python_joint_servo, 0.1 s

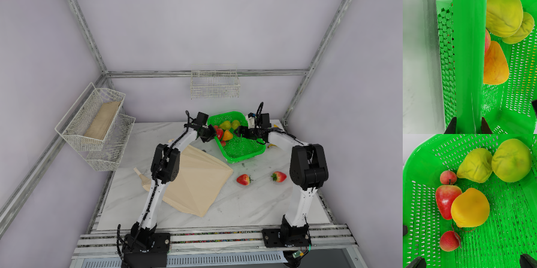R joints 7 114 84 -16 -20 16, 524 -183 128, 61 42 -67, 15 -89 -43, 83. L joints -26 141 124 -32 22 -56, 533 -31 96, 37 -60 -71, 20 -69 69, 18. Camera -123 75 860, 66 -2 -75, -3 -100 0
right.servo_j([0.119, 1.987, 1.465, -0.272, -0.357, 0.276])
right.gripper.move(0.083)
left.servo_j([-0.461, 2.462, 2.162, -0.563, 0.383, -0.973])
left.gripper.move(0.018)

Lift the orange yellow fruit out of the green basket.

right.servo_j([0.125, 2.078, 1.604, -0.373, -0.350, 0.343])
left.gripper.move(0.014)
